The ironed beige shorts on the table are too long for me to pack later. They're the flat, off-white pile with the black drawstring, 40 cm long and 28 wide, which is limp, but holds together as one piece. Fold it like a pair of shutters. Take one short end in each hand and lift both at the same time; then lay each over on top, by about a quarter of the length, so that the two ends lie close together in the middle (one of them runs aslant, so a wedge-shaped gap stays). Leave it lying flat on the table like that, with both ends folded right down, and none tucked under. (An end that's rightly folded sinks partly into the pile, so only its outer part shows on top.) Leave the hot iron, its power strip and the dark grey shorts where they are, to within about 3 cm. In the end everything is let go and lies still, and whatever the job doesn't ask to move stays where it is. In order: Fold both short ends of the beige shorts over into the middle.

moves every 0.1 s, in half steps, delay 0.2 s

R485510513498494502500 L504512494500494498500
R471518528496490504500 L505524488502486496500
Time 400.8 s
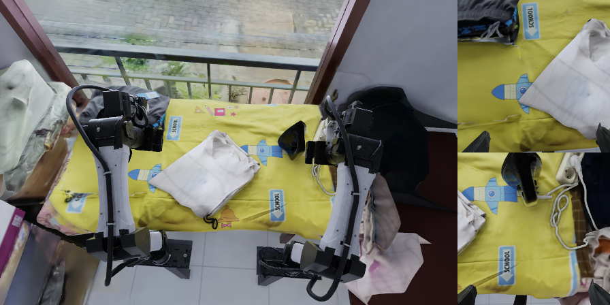C559 R575669349505587548600498493092 L439669361505587550600500490092

R454530545494484506490 L509532481506478492490
R447534555496482508490 L511530475510474491490
R443536555495482510495 L511530473509470489495
R441536553495482510493 L511534477507468490493
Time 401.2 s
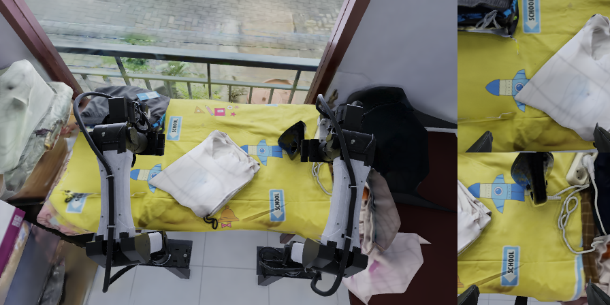C559 R569673355500589545600500501083 L440676358504587549600496498083

R439536555497480512493 L509538479507468490493
R439536553497480512500 L507538480507468490500
R439538551495480512493 L505538480507466488493
R437542554495480512493 L505538482507466488493
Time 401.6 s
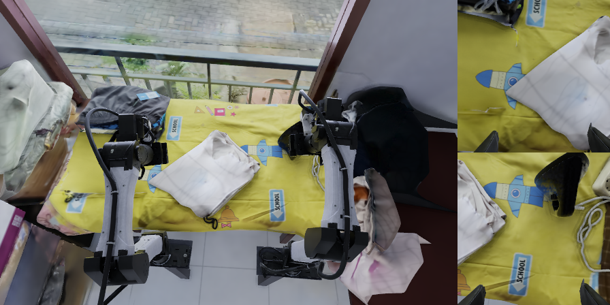C559 R560680364491590542599504512077 L442684354501586551599491512076

R439540553495480512500 L505538484507466490500
R439540551495478512493 L505540484507466490493
R439538553497478512493 L503540484507464490493
R439532555501476512500 L503540486507464490500
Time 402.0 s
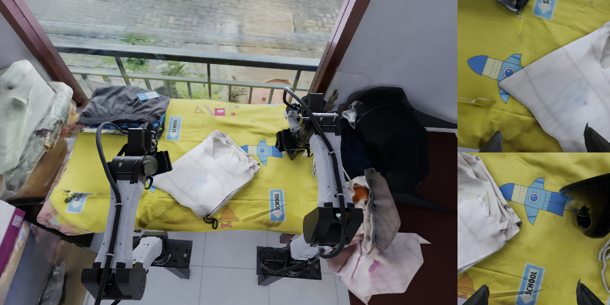C559 R552689371482592534597510522067 L444693351498586552595486527067

R437530558503474512493 L501540488507464490493
R437528558503474512493 L501540488509464489493
R439530557503474512500 L499540490509464489500
R439532557503474512493 L499540490509464489493
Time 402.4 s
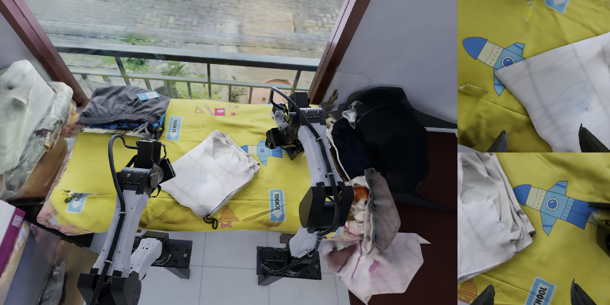C559 R543698379474593527594517531058 L445702348494585552589481541058

R441534557503472512493 L500542492507464490493
R441534555503472512500 L500542492507464490500
R443538553503472514492 L498542492509464489492
R443542553503472514492 L498542494509464489492
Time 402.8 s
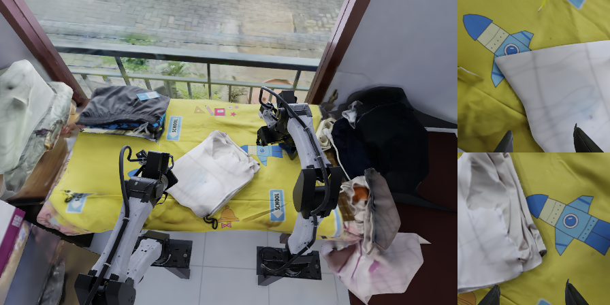C559 R535708386467592520589522541052 L446711345490585552581476554051

R443542553503472514500 L498542494509464489500
R447544549505472514493 L498540496509466489493
R452540543505474514493 L496534496509468489493
R458532536505478512500 L496528498510472491500
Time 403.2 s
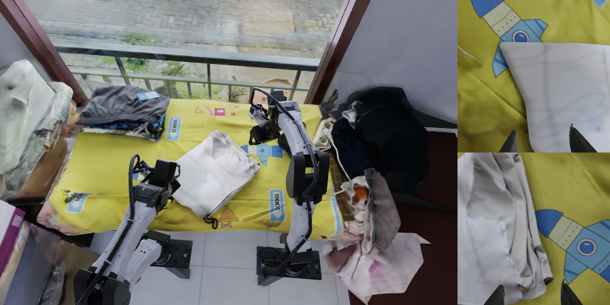C559 R528718393461591512582529550041 L447720343486585551570472566041

R462522532507480512500 L498522500510476493500
R467514528507482510500 L498516502508480496500
R471510526507484510500 L498510504508484496500
R475508521507488510500 L498506504508486498500
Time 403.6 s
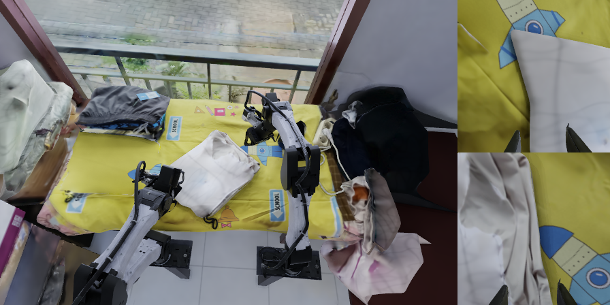C559 R524725396457590507577532556038 L447725342484585551560468573038

R477508515504488508500 L498506504506488498500
R479506515504490508500 L498504504506490498500
R479504517504490508500 L498504506506492500500
R479504517504490508500 L498506504506492500500
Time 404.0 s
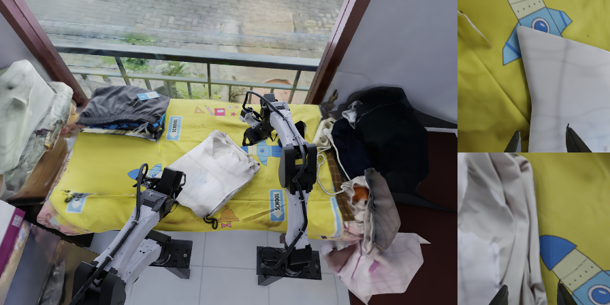C559 R523728398455589505574534558038 L447727342483584551555465576038

R481504515504490506500 L498506504506494500500
R483500511504492506500 L498502504504496500500
R484496509504494506500 L500498506
R484490509504494506500 L500496506
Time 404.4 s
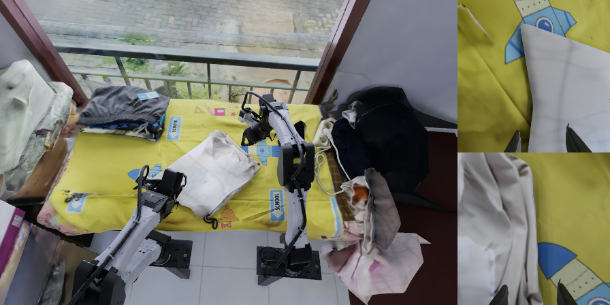C559 R522731399454589504572535560038 L447729342482584551552464577038

R486492509504494506500 L500496506
R486492509506494504500 L500496506
R486492509504496504500 L500496506
R488494507504496504500 L498496504
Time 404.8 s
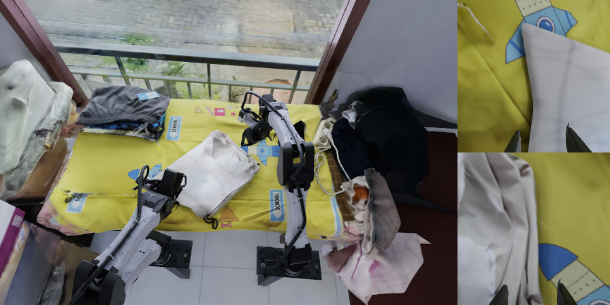C559 R521730399453588504571535561038 L447728342482584552552463577038

R492496506
R496498502
hold
hold
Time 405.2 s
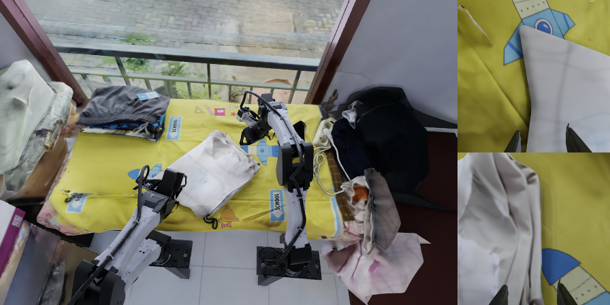C559 R520730400452587504570535562038 L447728343481583553552463577038

hold
R494516506 L494516500
R491530513 L486530501
R492530508 L488530497
R496532502 L492530494
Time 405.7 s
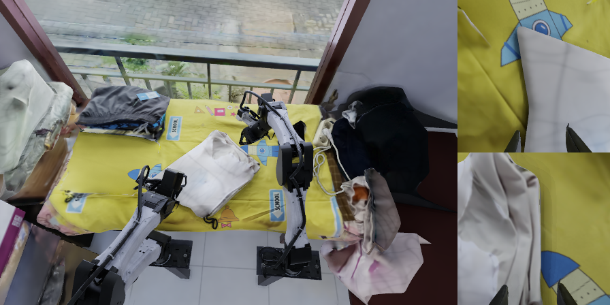C559 R519731401451587505569535563038 L446730343481582554552461576038

R498528502 L498528498498502500500
R500530498 L498532494
R501536488494502498500 L496530494
R503534484492502498500 L498520496
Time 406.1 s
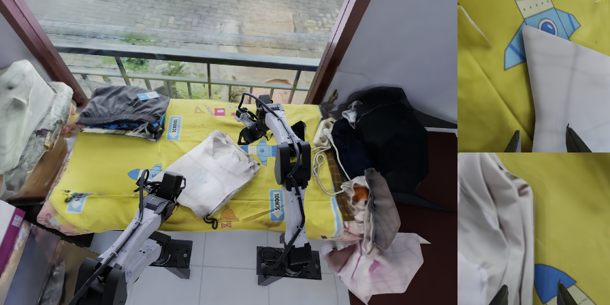C559 R518734404451587508569533564038 L445734343481582554552462576038

R503534486492502498500 L498518496
R503534486492502498500 L498518496
R503536486492502498500 L498520496
R505534484492502498495 L498518496496500500495
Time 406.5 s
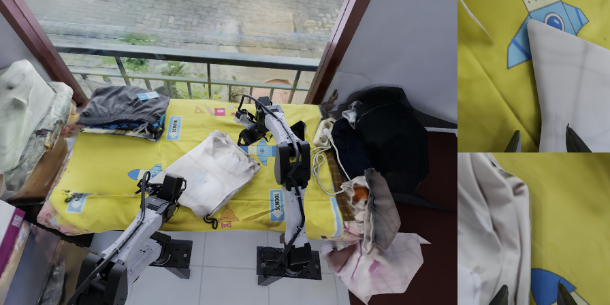C559 R518737403451587507569533564038 L445737343481582554552462576038

R505532486492502498495 L498516496496500500495
R503526486492502498495 L498512496496500498495
R505522486492502498495 L498508496498500498495
R505520488494502498495 L498504496498500498495
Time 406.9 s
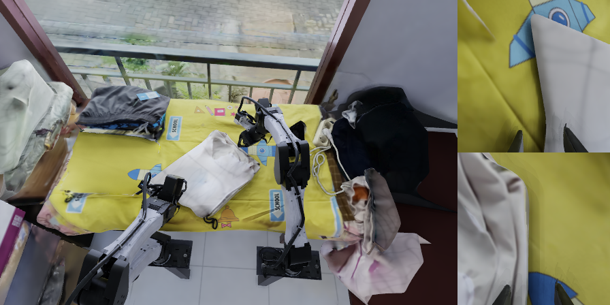C559 R518739403451587506569534564033 L445739343480582554552462577032

R507518488494502496495 L498504496498500498495
R509520489494502496495 L498502498498500498495
R509518489494502496495 L498504496498500498495
R510516491496502496495 L498502498498500498495
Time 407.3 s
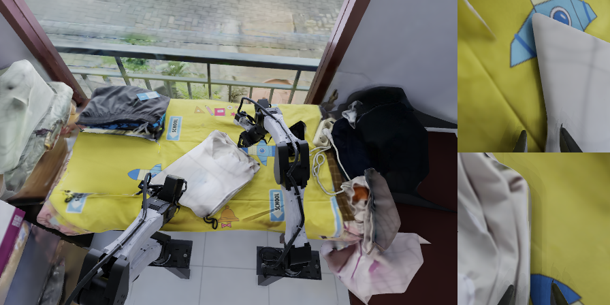C559 R517739403450586506568535564026 L445739343480582554552462577025

R510514493496502496495 L500504498498502500495
R508512494496502494495 L500504496498502500495
R508510494496502494495 L500502496498502500495
R508510496498502494495 L500504496498500500495
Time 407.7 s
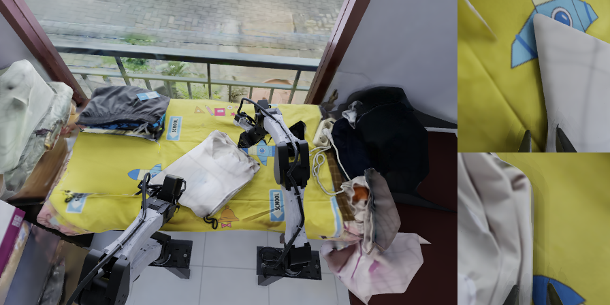C559 R517740402449586505567536564019 L445739343481582554552462577018

R510510497498502494495 L498504494496500502495
R510510497498502494495 L498504494496500502495
R508508498500502494495 L498502496498500502495
R510508499500502494495 L498502498498500502495
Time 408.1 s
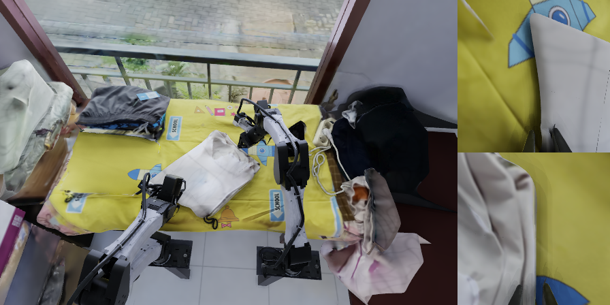C559 R516740402449586504568537564013 L445739344482582554552461576013

R510506499500502494495 L496502498498500502495
R510506499500500494495 L496502498498500502495
R510506499500500494495 L496502498498500502495
R510506501500502494508 L496502498498500502508
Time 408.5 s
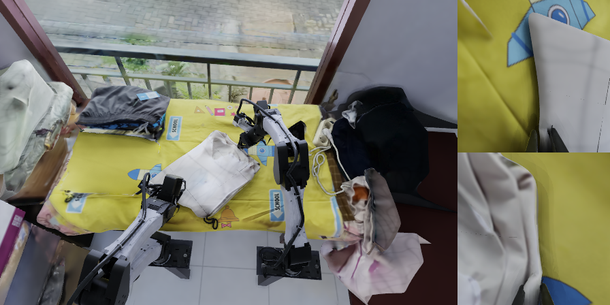C559 R516740401449586504568537564010 L446739344482582554552461576010

R510506503 L496502498
R510506501 L496502498
R510506501
R510506501
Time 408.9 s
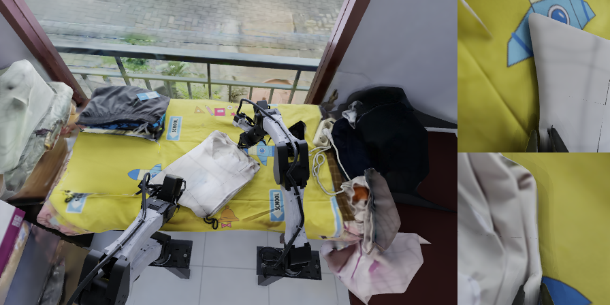C559 R516740401449586504567537564010 L446739344483582554552461576010

R510506501
R510506501
R510506501
R510506501
R510506501
R510506501
R510506501
R510506501
R510506501
R504482496 L500482504498500506500
R495456490498502496500 L503466510496502508500
R485432485496504500500 L511446517495506512500
R475408485496506506500 L522430531499510516500
R459390486501506512500 L537418550505514516500
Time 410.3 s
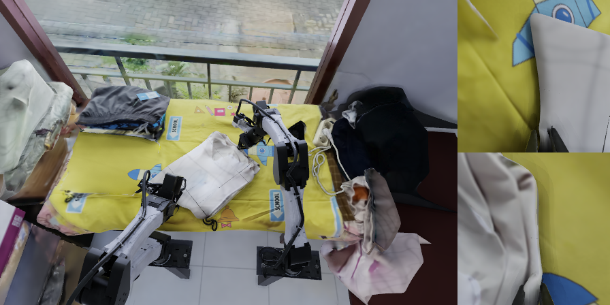C559 R516740398451587499568538562010 L445738341479586547554471579010

R443374487505508520500 L547416561507516514500
R442380497511504521500 L545430556512512503500
R444390503513502525500 L543446550518508493500
R450408509513500525500 L540458542521506487500
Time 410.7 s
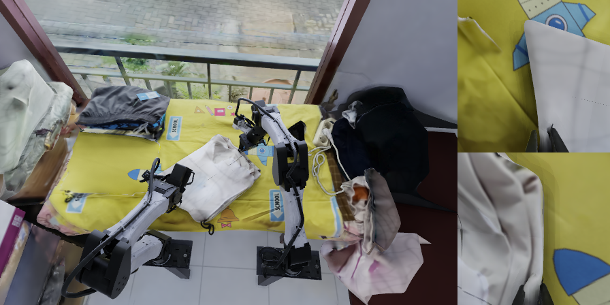C559 R516735394455589495573539556010 L445732343468587538562489578010

R450416509511498525500 L540462538519506485500
R450416509511498525500 L540462538519506485500
R451416511513498525500 L540464538519506485500
R454424509513498525500 L534470530515504485500
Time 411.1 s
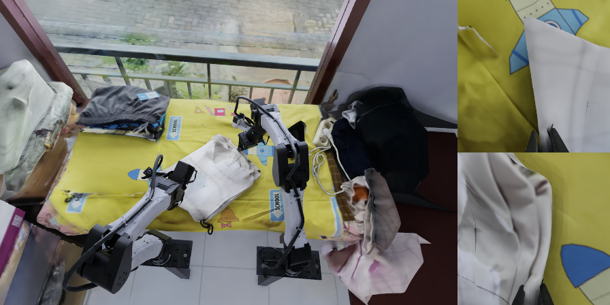C559 R516733393456589495574539555010 L446730344468586540563488577010

R456436506511496523500 L525482521511502487500
R466456506507496520500 L517492509505500490500
R478478505503498514500 L510500499500500494500
R492494502499500510500 L506502496
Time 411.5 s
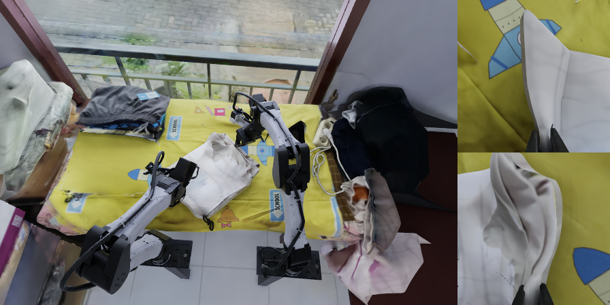C559 R511724394450586500571541558010 L449726349472583547564479574010

R496500502498500506500 L506504496
L504504496
R504504504 L502504496
R506506504 L500504496
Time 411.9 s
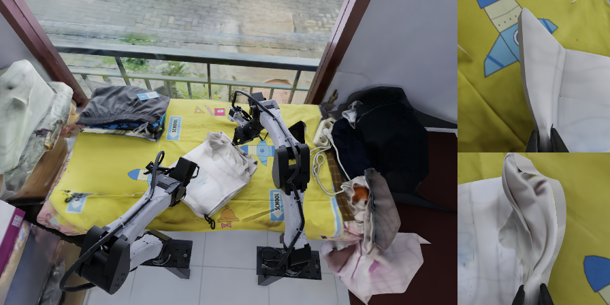C559 R509723394446584499568545558010 L450726349473584547563478574010

R506508504 L500502496
R506508504 L500502496
R506510502
R506510500
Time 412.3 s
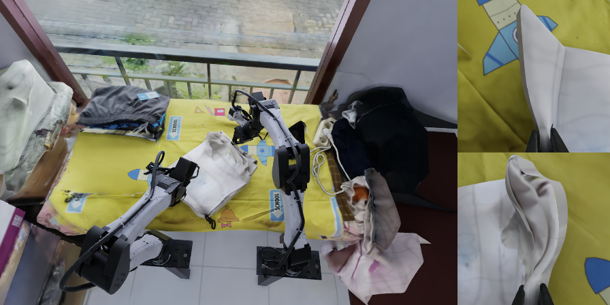C559 R509722394445584500568545558010 L450726349474584547563478574010

R506512500
R504512500
R504510498
R504510498
R502510498 L511490511496504504500
R500508496 L521480521492510508500
R502508496 L542478538487518515500
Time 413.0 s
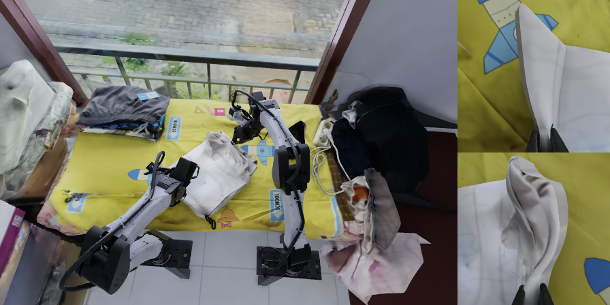C559 R509722394445584500568545558010 L451726349474585546564479574010

R502508498 L551482545483524521500
R502508498 L559496551481528523500
R502508498 L559508553479528521500
R502508498 L540510538487520515500
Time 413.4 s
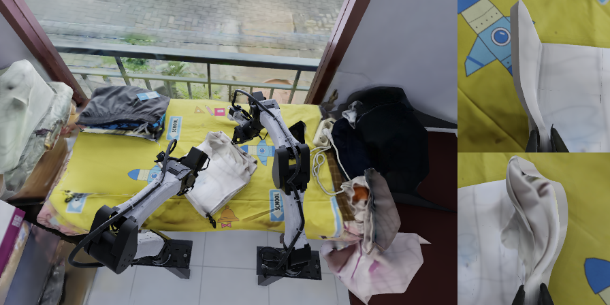C559 R509722394445584500568545558010 L460722356472586542573491568011

R504506498 L538518538489518515500
R504506498 L542524544489520515500
R502506498 L545540548487522517500
R502506498 L538546544487520515500
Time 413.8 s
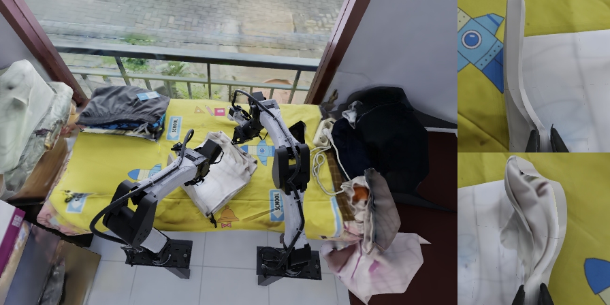C559 R509723395445584500568545558010 L468726362470588536581504558011

R502504498 L530544538491516513500
R502504498 L528538538496514508500
L520526535502510506500
L514514531506506504500
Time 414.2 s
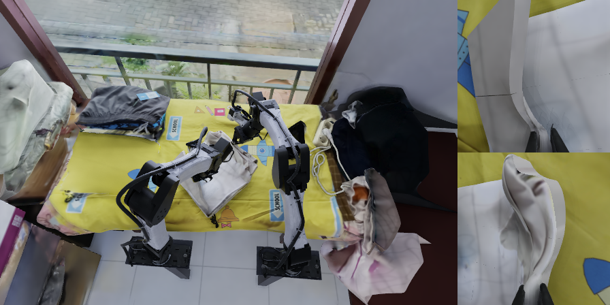C559 R509723395446584500568544558010 L473735365466590528586517548011

L514502533510504501514
L516496535510502501508
L514494531508500502506
L499500518502500508500
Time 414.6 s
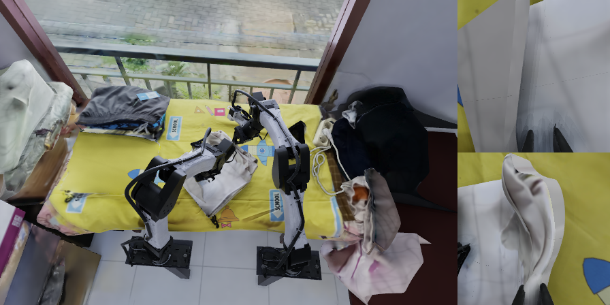C559 R509723395446584500568544558010 L477736368469590531588515545021

L495490512502500508500
L493478510504500506500
R491494490 L488452507510500501505
R483488483500502498500 L482428505514500495505
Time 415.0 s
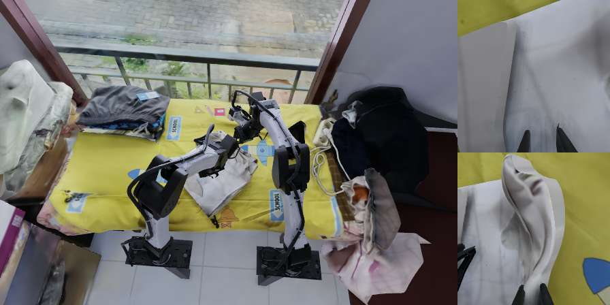C559 R509723395446584500568544558010 L479735370470590532588514545021

R485486483 L482428507516500495500
R470476470 L466426502516496495507
R454468459500502498500 L447434489512492497507
R445464451 L435434482512488497500
